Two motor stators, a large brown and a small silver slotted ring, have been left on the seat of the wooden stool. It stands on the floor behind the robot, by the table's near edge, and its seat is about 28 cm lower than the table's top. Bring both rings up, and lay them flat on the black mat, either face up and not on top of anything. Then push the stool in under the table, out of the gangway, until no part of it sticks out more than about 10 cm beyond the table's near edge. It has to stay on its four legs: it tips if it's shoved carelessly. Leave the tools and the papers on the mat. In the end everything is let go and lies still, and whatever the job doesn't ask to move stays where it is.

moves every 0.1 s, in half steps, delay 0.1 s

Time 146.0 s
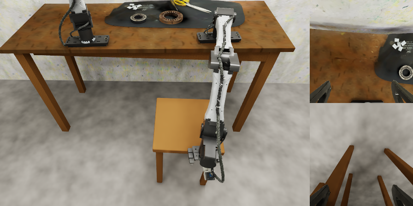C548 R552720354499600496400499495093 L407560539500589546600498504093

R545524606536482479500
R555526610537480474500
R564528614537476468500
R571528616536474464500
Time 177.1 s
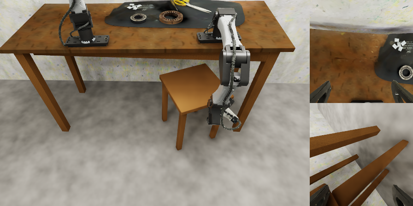C548 R597722438555570545440571463093 L407560539500589546600498504093

R491506496498496507500
R491506496498496507500
R491506496499498504500
R491504498
R493504498
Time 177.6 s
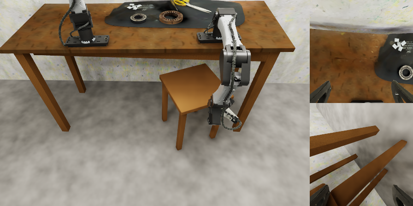C548 R597722438554571545440570461093 L407560539500589546600498504093

R493504498
R484504469488502509500
R473504441477504514500
R471504433475504517500
R457500420472510521500
R448496410473520523500
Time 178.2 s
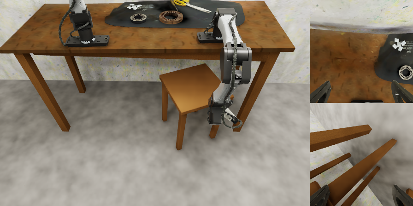C548 R592724435544580541435560453093 L407560539500589546600498504093

R453492411474522519500
R446488408475528523500
R442484407475532525500
R451482413478532520500
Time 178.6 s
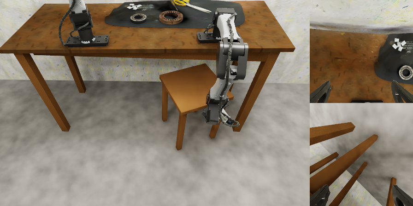C548 R583724430531588535427546450093 L407560539500589546600498504093

R444478415479534522500
R436478419479536524500
R447476431482534519500
R441474439485536522500
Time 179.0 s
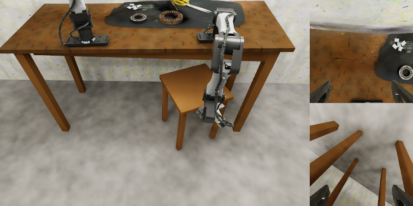C548 R572721426517594529417530453093 L407560539500589546600498504093

R434474444486536526500
R444476450486534520500
R447476462490532519500
R448480474495528520500
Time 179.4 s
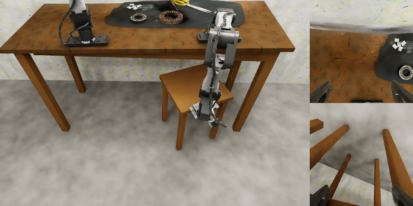C548 R562719426504596528410516460093 L407560539500589546600498504093

R467480498503526514500
R483482521510524508500
R497482544519522501500
R502480565527524501500
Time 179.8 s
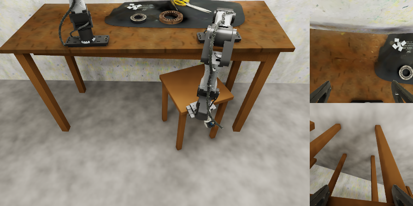C548 R557717425498596528407509463093 L407560539500589546600498504093

R492482566525528502500
R482484566523530502500
R474484568524534504500
R472486569521534503500
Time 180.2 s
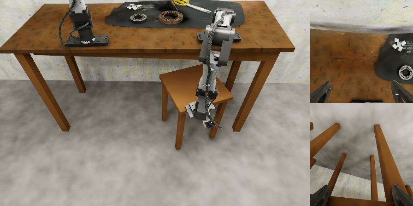C548 R554717425497596528406507467093 L407560539500589546600498504093

R472488569521534503500
R474490568519534501500
R472492569519536501500
R470494569518536499500
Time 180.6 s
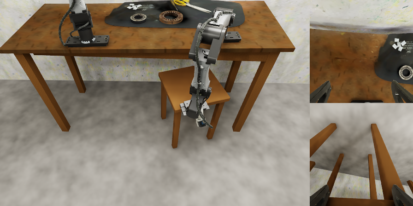C548 R548717427495596528404503473093 L407560539500589546600498504093

R469496572518538499500
R471498571516538500500
R471498573518540498500
R473498575517540494500
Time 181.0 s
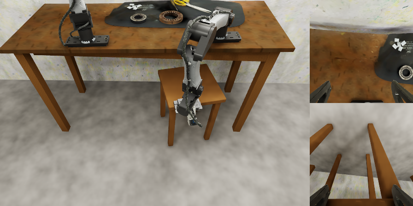C548 R539717429494596528402499482093 L407560539500589546600498504093

R475500574516540492500
R478500576516542490500
R482500577517540487500
R489500577517540485500
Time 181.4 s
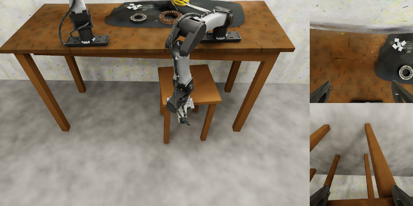C548 R530717432494596528400496492093 L407560539500589546600498504093

R493502578515540484500
R497502579514540482500
R497504544502532485500
R496506507493522489500
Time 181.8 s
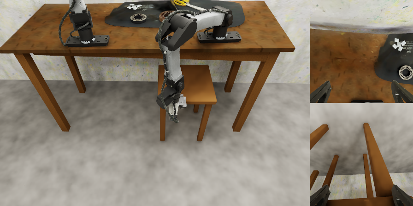C548 R520717437496596528400495504093 L407560539500589546600498504093

R500508485490516492500
R505502455490514492500
R507496428490514492500
R507496422489516490500
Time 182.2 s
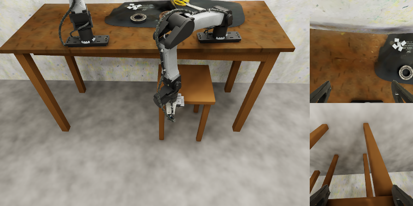C548 R519717437497595530400495504093 L407560539500589546600498504093

R510478402485516491500
R511460398485518491500
R512430402485520489500
R503404396482522492500
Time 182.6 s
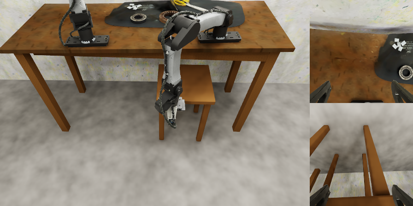C548 R521714429497594533400496501093 L407560539500589546600498504093

R493418407478522495500
R493446423478522495500
R503478448479522491500
R513492460483520488500
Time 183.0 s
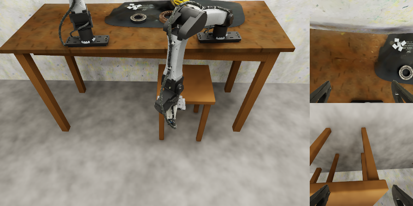C548 R518704422495594533400494502093 L407560539500589546600498504093

R510494456481520490500
R507494453479520491500
R503496454480518493500
R502496460482514494500
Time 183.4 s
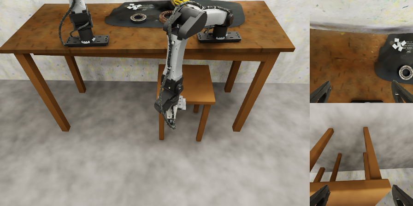C548 R519704421498595532400496506093 L407560539500589546600498504093

R505496472486508493500
R503494481490504494500
R500494485493502498500
R498496490
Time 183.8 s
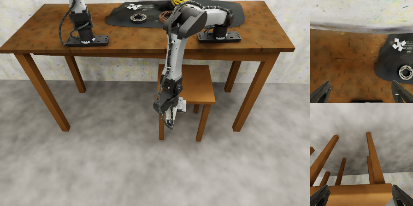C548 R520704418502596527401499511093 L407560539500589546600498504093

R497498497
hold
hold
hold
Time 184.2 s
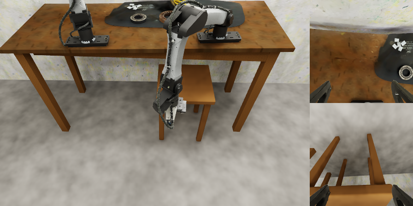C548 R520703417502597525401499512093 L407560539500589546600498504093

hold
hold
hold
hold
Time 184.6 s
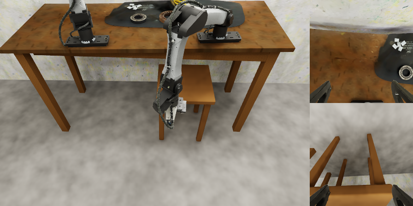C548 R520703417502597525401499512093 L407560539500589546600498504093

hold
hold
hold
hold
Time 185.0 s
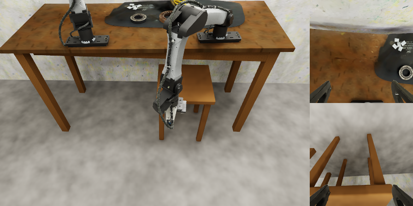C548 R520703417502597525401499512093 L407560539500589546600498504093

hold
hold
hold
hold
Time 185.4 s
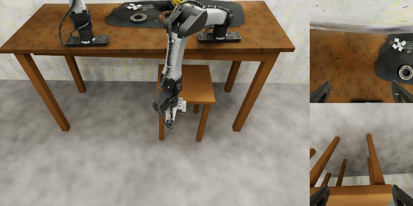C548 R520703416502597525401499512093 L407560539500589546600498504093

done
